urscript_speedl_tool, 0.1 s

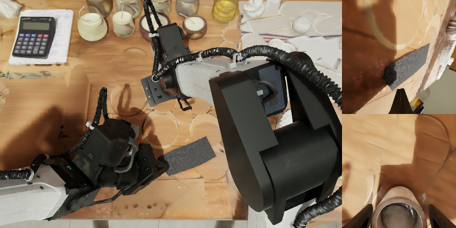R -13 598 390, -17 88 44, 93 0 36, 78. L -20 596 180, 67 70 26, 63 -72 29, 0. Camera 626, 0 88 47, 100 0 0

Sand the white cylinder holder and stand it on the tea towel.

speedl(in_tool([0.000, 0.000, 0.000, 0.00, 0.00, 0.00]), a=5) # right
rq_move(40) # right
speedl(in_tool([-0.002, -0.011, 0.010, 0.00, 0.00, 0.00]), a=5) # left
rq_move(254) # left
